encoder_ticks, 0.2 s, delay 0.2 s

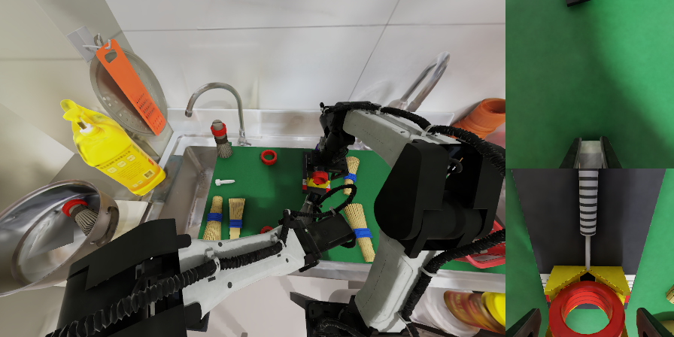R joints 4 123 102 -74 -1 9, 393 -202 58, -9 1 -100, -10 -100 0, 77. L joints -66 109 66 -25 -21 -39, 224 -119 26, 47 -17 -87, -37 -93 -2, 15. Camera 78 -2 556, 55 7 -83, 7 -100 -3
2092,3452,3207,1211,2042,2155,77,1301,3283,2796,1759,1807,1599,15

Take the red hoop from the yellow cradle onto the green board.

2093,3455,3207,1212,2041,2167,74,1301,3283,2796,1759,1806,1599,0
